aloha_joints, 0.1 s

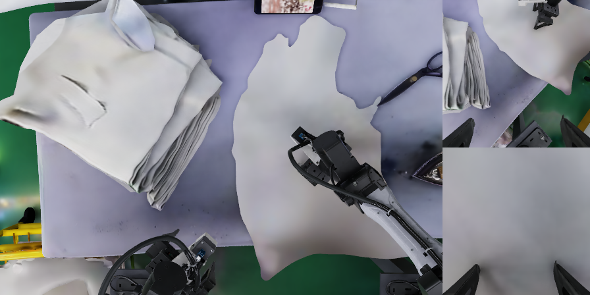R joints 37 119 77 -27 -5 -11, 353 -52 18, 23 29 -93, 76 -65 -1, 80. L joints -30 56 74 -78 7 10, 169 221 277, 39 -35 -85, -67 -74 0, 91. Camera 399 126 1219, -3 4 -100, 0 -100 -4
[-0.531, 0.973, 1.299, -1.369, 0.115, 0.182, 0.99, 0.645, 2.075, 1.340, -0.477, -0.085, -0.196, 0.87]

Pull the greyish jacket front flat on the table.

[-0.531, 0.973, 1.299, -1.369, 0.115, 0.182, 1.00, 0.609, 2.056, 1.275, -0.485, -0.072, -0.231, 0.87]
